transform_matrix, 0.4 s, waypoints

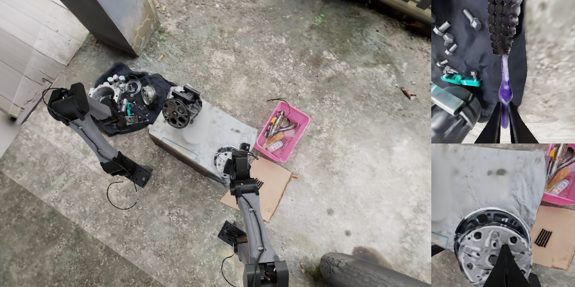R 285 -98 305, 36 25 -90, 26 -95 -16, 0. L 176 561 69, 6 18 -98, -71 -68 -17, 13. Camera 188 -55 1119, 15 9 -98, 52 -86 0
right matrix: 0.898 0.258 0.355 0.285 0.176 -0.953 0.247 -0.098 0.402 -0.159 -0.902 0.305; gripper: 0.000
left matrix: 0.697 -0.715 0.063 0.176 -0.713 -0.679 0.176 0.561 -0.083 -0.167 -0.982 0.069; gripper: 0.013

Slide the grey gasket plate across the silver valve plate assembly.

right matrix: 0.902 0.258 0.345 0.283 0.180 -0.954 0.241 -0.096 0.391 -0.156 -0.907 0.302
left matrix: 0.697 -0.715 0.057 0.172 -0.712 -0.681 0.171 0.548 -0.084 -0.160 -0.984 0.109; gripper: 0.000
